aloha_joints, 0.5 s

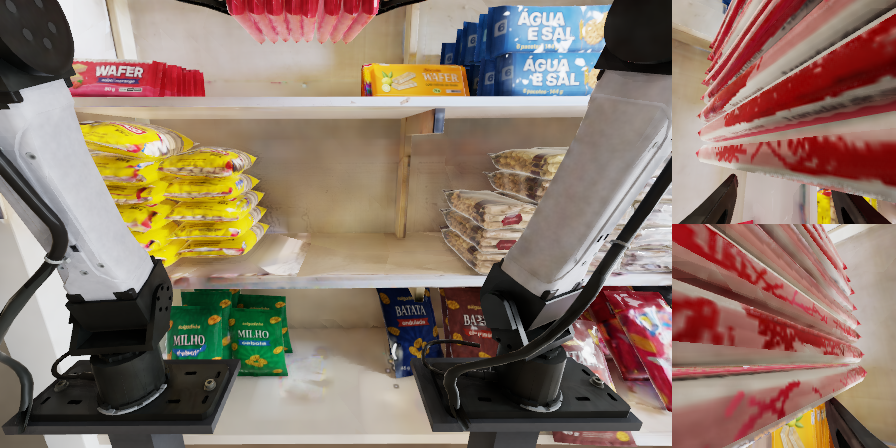R joints 24 74 127 -80 -22 -79, 206 -68 501, 59 69 -42, 54 4 84, 65. L joints 6 71 127 -91 43 92, 192 133 497, 67 -61 -41, -55 -4 -84, 65. Camera -266 -9 298, 96 0 -29, 0 -100 -1
[0.103, 1.235, 2.222, -1.594, 0.757, 1.602, 0.71, 0.422, 1.298, 2.213, -1.393, -0.390, -1.372, 0.71]

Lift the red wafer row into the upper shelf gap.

[0.188, 1.334, 2.287, -1.504, 0.949, 1.673, 0.70, 0.540, 1.463, 2.256, -1.198, -0.484, -1.373, 0.70]
